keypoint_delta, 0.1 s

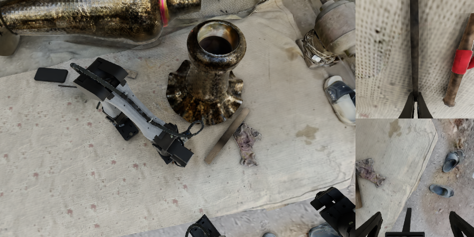R 386 535 -34, 35 90 27, 63 -1 -77, 92. L -43 827 167, -1 100 1, 58 1 -81, 7. Camera 841, 0 93 36, 100 0 0

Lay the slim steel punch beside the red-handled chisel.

R500500500497500504502500496 L500499499510500486490499514
